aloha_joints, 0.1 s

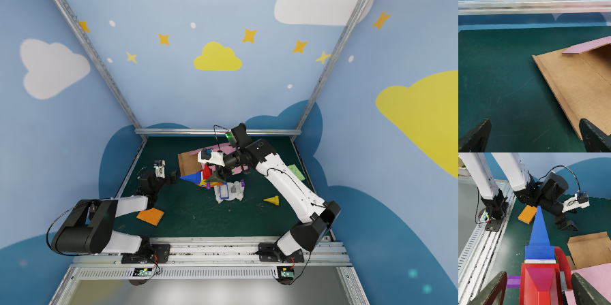R joints 37 94 102 -62 -46 -48, 239 18 318, -9 82 -56, 99 14 6, 63. L joints -3 88 24 38 1 0, 388 289 79, 90 -5 -44, -5 -100 2, 92. Camera -52 -56 800, 63 -2 -78, -1 -100 2
[-0.044, 1.529, 0.416, 0.656, 0.021, -0.008, 1.00, 0.642, 1.633, 1.772, -1.080, -0.804, -0.844, 0.69]

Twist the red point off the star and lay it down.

[-0.044, 1.529, 0.416, 0.656, 0.021, -0.008, 1.00, 0.646, 1.630, 1.764, -1.073, -0.802, -0.840, 0.56]
